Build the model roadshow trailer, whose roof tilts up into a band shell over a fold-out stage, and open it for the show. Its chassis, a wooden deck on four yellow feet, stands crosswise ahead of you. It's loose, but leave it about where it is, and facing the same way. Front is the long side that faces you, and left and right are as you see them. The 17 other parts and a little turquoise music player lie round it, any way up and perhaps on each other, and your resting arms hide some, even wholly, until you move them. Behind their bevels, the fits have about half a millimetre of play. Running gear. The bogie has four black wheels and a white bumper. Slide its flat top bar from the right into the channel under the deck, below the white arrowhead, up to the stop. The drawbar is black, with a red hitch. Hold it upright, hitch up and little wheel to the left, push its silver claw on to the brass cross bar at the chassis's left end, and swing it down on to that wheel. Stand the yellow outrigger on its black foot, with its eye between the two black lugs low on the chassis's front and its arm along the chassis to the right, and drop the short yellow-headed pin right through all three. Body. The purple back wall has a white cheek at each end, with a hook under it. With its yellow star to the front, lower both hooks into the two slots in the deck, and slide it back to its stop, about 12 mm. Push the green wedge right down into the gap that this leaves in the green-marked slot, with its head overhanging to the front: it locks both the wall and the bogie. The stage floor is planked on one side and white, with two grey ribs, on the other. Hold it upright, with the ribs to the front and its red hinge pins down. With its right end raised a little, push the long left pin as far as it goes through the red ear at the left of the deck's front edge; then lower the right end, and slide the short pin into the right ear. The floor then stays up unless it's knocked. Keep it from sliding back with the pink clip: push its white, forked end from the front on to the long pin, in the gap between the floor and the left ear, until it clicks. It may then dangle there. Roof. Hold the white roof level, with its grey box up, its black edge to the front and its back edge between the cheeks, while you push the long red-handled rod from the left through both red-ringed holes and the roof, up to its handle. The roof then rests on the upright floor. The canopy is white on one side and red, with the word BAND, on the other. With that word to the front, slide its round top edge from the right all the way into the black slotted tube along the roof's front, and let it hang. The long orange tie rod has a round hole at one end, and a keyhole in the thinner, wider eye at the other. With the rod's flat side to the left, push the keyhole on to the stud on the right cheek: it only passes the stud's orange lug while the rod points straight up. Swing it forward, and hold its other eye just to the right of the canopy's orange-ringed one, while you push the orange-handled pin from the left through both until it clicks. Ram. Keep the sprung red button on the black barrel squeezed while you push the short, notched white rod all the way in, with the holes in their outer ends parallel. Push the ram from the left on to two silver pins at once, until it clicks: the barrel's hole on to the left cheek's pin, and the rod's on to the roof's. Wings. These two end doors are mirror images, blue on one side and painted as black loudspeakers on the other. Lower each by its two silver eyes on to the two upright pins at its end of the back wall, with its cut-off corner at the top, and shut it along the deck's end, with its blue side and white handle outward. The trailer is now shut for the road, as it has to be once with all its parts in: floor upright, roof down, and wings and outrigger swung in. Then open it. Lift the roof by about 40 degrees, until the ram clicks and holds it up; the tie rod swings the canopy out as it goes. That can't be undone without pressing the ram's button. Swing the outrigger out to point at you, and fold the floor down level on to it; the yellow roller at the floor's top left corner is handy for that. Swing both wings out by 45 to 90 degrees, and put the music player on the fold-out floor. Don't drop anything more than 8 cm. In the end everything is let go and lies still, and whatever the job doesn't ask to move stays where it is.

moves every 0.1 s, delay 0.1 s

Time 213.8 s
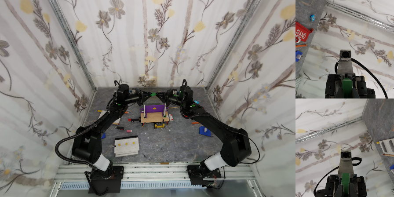C551 R514646378417520552501594465008 L507646377591514539499407536011

L500500499500500500489
L500500499500500500489
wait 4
R500501500500500500514
R500500500500500500510
R504500499500501500508
R508499497
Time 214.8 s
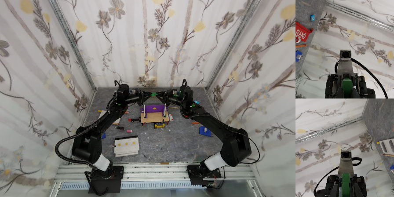C551 R514646378417520552501594465019 L507646377591514539499407536011

R513499494
R516498490
R518498488
R517498487
R514501488
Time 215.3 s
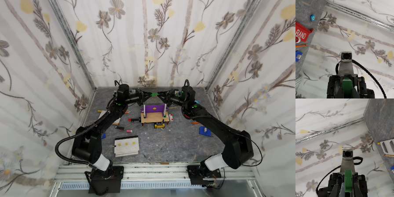C551 R517644377418519554499594466018 L507646377591514539499407536011

R513503489
R512505489497499498500
R512506488497499498500
R511507488497499498500
